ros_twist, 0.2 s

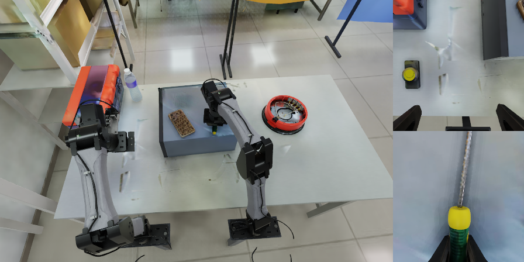R 429 -100 178, 25 -5 -97, -15 -99 1, 20. L 276 275 304, 44 0 -90, 1 -100 1, 92. Camera -106 10 956, 54 -2 -84, -6 -100 -1

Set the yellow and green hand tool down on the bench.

right_twist: {linear: {x: 0.004, y: 0.001, z: 0.000}, angular: {x: 0.00, y: 0.00, z: 0.00}}
right_gripper: {position: 0.014}
left_twist: {linear: {x: 0.000, y: 0.000, z: 0.000}, angular: {x: 0.00, y: 0.00, z: 0.00}}
left_gripper: {position: 0.092}
